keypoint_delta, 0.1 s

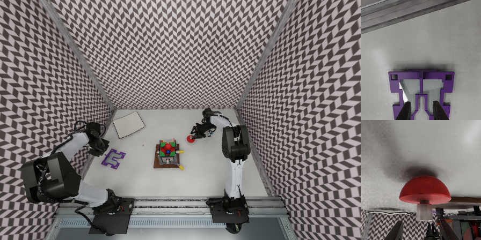R 82 734 455, -63 78 -5, 11 2 -99, 39. L -501 712 321, -25 97 6, 27 1 96, 23. Camera 799, -1 77 63, 100 1 0

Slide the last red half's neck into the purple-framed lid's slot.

R493513498499501501501499492 L500500500501500504499500496
